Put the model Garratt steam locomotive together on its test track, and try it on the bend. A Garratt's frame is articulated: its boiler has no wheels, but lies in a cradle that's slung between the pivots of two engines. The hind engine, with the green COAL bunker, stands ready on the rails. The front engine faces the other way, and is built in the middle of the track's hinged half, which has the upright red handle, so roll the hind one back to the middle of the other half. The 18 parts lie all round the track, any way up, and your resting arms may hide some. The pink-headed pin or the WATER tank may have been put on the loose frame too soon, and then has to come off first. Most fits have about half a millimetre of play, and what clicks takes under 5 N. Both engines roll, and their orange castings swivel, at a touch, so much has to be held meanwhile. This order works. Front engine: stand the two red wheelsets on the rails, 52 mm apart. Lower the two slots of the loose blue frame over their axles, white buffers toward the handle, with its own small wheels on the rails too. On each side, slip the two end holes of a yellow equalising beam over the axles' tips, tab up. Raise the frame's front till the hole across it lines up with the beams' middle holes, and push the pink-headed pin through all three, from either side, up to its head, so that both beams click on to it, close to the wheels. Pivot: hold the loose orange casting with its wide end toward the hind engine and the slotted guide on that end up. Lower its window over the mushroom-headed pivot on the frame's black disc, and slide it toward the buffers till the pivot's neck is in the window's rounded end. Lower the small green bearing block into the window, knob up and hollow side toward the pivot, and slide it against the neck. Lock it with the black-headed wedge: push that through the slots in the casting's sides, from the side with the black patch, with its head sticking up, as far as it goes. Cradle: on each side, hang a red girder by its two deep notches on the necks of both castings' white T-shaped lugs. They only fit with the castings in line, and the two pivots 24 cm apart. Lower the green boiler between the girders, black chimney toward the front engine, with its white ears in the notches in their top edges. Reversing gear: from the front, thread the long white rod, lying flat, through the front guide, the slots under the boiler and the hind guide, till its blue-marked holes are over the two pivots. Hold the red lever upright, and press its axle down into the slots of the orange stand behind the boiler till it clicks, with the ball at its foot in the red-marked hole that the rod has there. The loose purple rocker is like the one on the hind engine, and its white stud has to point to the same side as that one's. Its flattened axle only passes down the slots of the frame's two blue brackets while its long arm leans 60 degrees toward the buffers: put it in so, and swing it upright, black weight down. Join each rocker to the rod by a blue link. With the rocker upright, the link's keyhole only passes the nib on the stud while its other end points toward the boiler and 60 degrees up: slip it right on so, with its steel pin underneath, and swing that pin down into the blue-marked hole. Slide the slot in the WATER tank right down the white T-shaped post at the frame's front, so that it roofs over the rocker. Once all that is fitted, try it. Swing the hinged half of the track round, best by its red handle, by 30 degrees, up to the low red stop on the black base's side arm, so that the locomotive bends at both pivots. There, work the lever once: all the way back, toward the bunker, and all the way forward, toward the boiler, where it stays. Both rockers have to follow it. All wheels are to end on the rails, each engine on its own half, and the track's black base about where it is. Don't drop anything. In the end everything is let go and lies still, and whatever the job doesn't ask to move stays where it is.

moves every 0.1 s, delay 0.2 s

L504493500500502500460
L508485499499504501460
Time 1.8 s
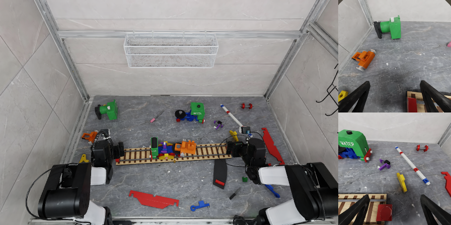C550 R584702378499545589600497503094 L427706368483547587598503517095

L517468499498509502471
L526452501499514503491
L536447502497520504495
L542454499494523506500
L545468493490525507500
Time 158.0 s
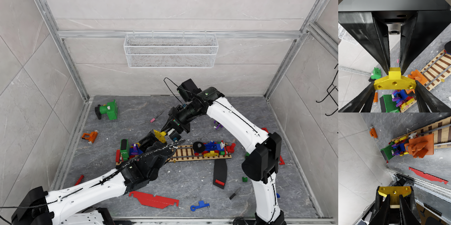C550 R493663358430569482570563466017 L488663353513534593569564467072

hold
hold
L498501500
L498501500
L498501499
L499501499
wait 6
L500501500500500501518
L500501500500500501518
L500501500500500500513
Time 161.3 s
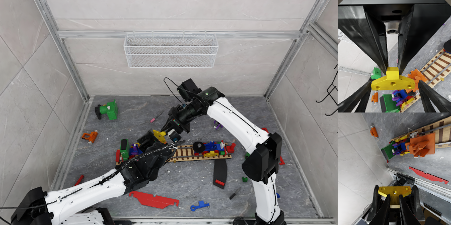C550 R493663358430569481570563467017 L488664352514535593569564466088

R501501501 L493493477
R502501503 L491494478499497502500
R507506509503501497490 L490495482499496503500
R513511516506501494490 L490495485499496503500
R521520525509501490490 L491496491500495502500
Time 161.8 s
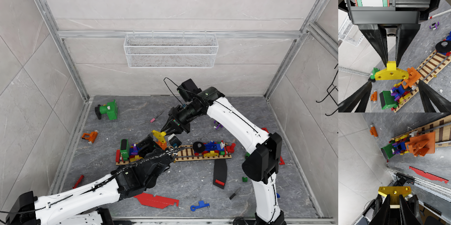C550 R493662357430569481570563467017 L489661344517534592569563464088

R528530532511501485490 L491497496500496502500
R529537533511501483490 L492498499500496502500
R532544532510500481490 L494497499500497502500
R534546530510499480490 L494496500501497502500
R536544530511499480490 L495496500501497502500
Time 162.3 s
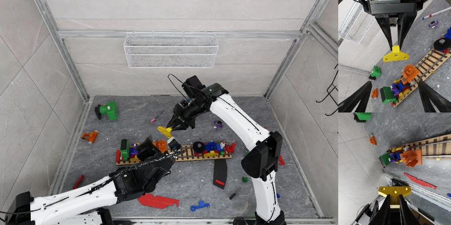C550 R501667366437577489576559474017 L488661342515535592569563464088

R538543529510498480490 L496496500
R540544527509497479490 L498498499
R534542521506498482490
R535544519505497481490
R538545517504497480490
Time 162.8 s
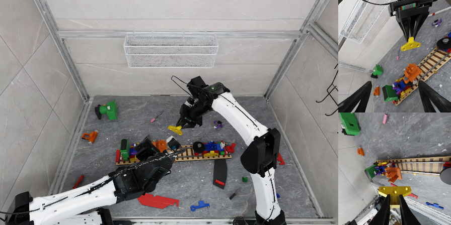C550 R513677376451587499586549483017 L487659342513534593569565467088

R542548519505496478490
R535543514502497482490
R536544513502497481490
R538544513502496481490
R544547514502495479490
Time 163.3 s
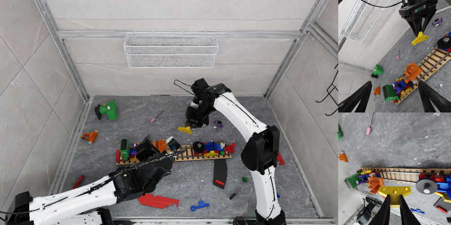C550 R523685381464593503593536490017 L486660342512535593569565467088

R536540513501496482490
R538541512501496482490
R539542510501495481490
R542543509500494480490
R538538509500495482490
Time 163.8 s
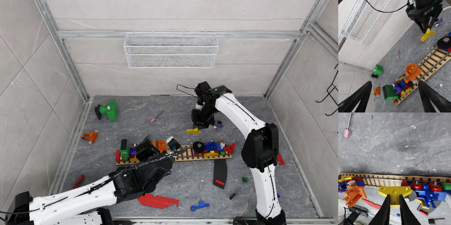C550 R534694384479598504598521497017 L486660342512535593569565467088

R535536507500496484490
R531535502499496485490
R529533500498497486490
R525527501499498487490
R522524499499498489490
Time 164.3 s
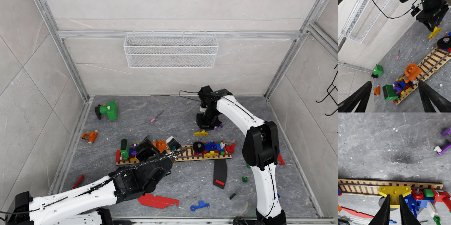C550 R543702386491599504600509503017 L486660342512535593569565467088

R520523495499499490490
R518522492498499490490
R517517493499499491490
R515510496501500492490
R513507495501500493490
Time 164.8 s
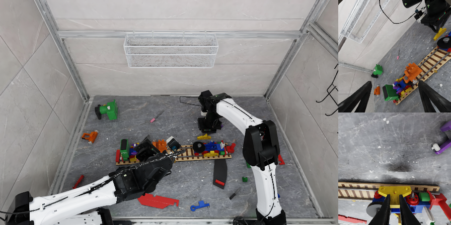C550 R547708384496600502600503506017 L486660342512535593569565467088

R512503493501500494490
R511499495502500495490
R510497496502500495490
R509496498503500495490
R510498498502501495490
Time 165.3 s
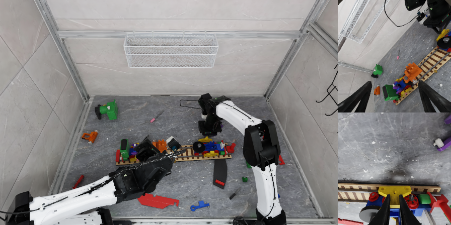C550 R548710383498600501600502507017 L486660342512535593569565467088

R510499498502501495490
R511499498501501494490
R508499498501500495490
R506499499501501497490
R504499498
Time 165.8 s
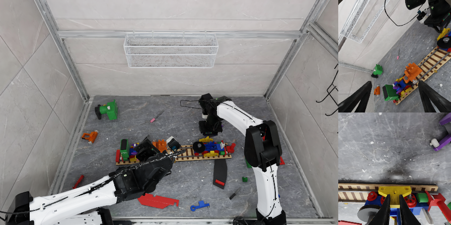C550 R550710383500600503600499507017 L486660342512535593569565467088

R502500499
hold
hold
hold
R501501501
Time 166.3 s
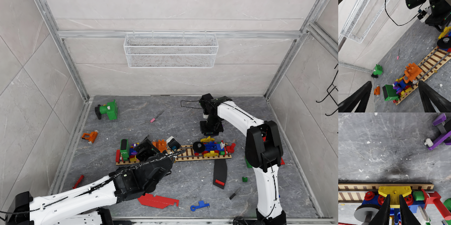C550 R551710383502600504600498507017 L486660342512535593569565467088

R502502502501501500490
R502502502
R502501501
R501500501
R501499502
R501499502
R501499501
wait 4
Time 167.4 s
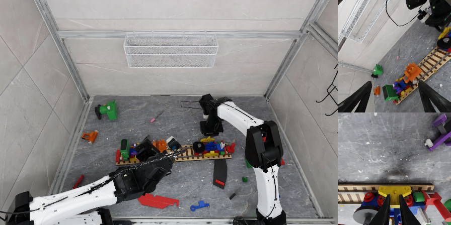C550 R551710383502600505600498506017 L486660342512535593569565467088

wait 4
R499500497498500500490
R499500494
R498501491496500500490
R498501489495500500490
R498500488496500500490
R498500486496499500490
R498500488497499500490
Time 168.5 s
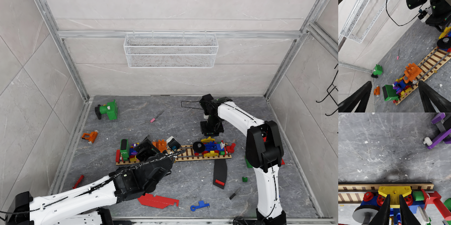C550 R551710382503600503600497505017 L487660342512535593569565467088

R497500491
R497501493
R497501494
R497500495
R497500495
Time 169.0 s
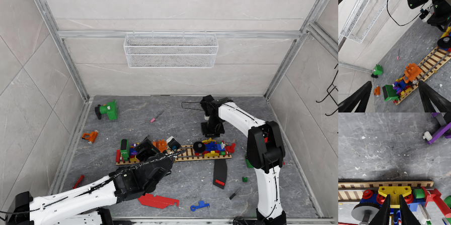C550 R552710380503600503600497505017 L487660342512535593569565467088

R497500495
R497500495
R498500497
R499500498
hold
hold
